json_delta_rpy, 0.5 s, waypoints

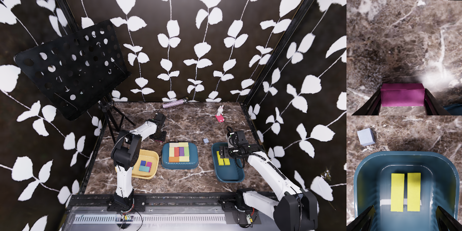R 248 -270 94, 36 2 -93, 0 -100 -3, 85. L 392 152 16, 20 -5 -98, -24 -97 0, 61. Camera -101 71 899, 62 -2 -78, -1 -100 2

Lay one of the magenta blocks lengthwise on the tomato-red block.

{"right": {"position": {"x": 0.3, "y": 0.0, "z": 0.3}, "rotation": {"roll": 0.0, "pitch": -0.1, "yaw": 0.0}}, "left": {"position": {"x": -1.0, "y": 0.5, "z": 51.6}, "rotation": {"roll": -0.3, "pitch": -0.2, "yaw": -0.8}, "grip": 0.56}}
